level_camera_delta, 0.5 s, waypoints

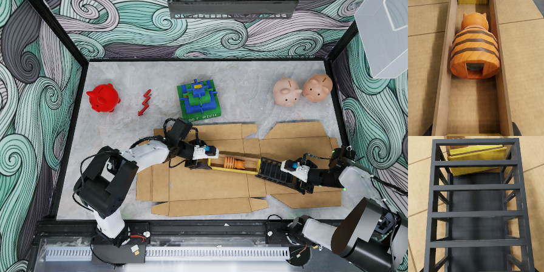R 308 849 162, -58 79 21, 34 0 94, 69. L 18 863 221, 77 63 -11, -12 -3 -99, 55. Camera 893, 0 94 35, 100 0 0

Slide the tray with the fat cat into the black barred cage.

R503497514500488500459 L514498501502499502493
